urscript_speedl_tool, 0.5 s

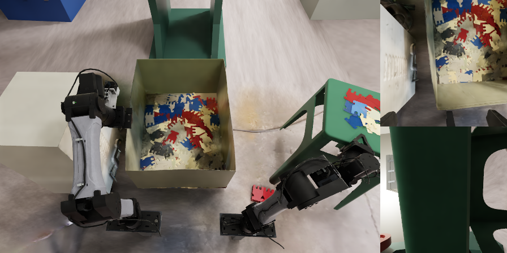R 615 726 408, 58 5 81, -10 100 1, 25. L -269 635 443, 2 89 45, 100 0 -4, 92. Camera 1232, -2 84 55, 100 2 0

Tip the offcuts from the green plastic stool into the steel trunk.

speedl(in_tool([0.000, -0.052, 0.004, 0.01, 0.00, 0.00]), a=5) # right
rq_move(255) # right
speedl(in_tool([0.000, 0.000, 0.000, 0.00, 0.00, 0.00]), a=5) # left
rq_move(0) # left
